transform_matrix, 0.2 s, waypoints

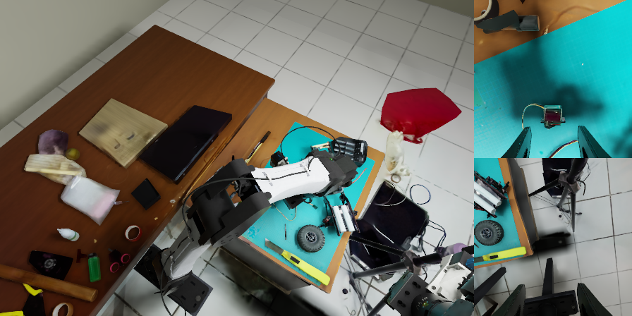R 221 -251 225, 28 -5 -96, -20 -98 0, 54. L 369 46 47, 13 32 -94, 93 -36 0, 48. Camera 45 13 784, 40 26 -88, 54 -84 0
right matrix: 0.939 -0.198 0.281 0.221 -0.190 -0.980 -0.054 -0.251 0.286 -0.002 -0.958 0.225; gripper: 0.054
left matrix: 0.340 0.932 0.127 0.369 0.876 -0.363 0.317 0.046 0.342 0.004 -0.940 0.047; gripper: 0.048

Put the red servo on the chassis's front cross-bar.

right matrix: 0.939 -0.204 0.277 0.222 -0.195 -0.979 -0.059 -0.250 0.283 0.001 -0.959 0.226
left matrix: 0.338 0.934 0.117 0.367 0.880 -0.358 0.312 0.046 0.333 -0.002 -0.943 0.031
